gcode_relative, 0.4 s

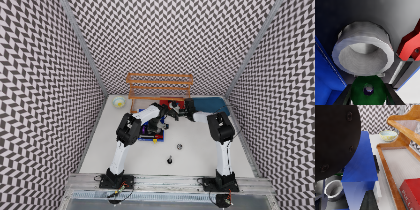R 438 4 121, 10 96 -25, 99 -10 -1, 0. L 345 124 56, 3 31 -95, -100 4 -2, 47. Camera -139 46 908, 64 3 -77, 3 -100 -1

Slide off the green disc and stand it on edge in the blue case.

T2 G91 G1 X0.0 Y0.0 Z0.0 A0.0 B0.0 C0.0 S36.3
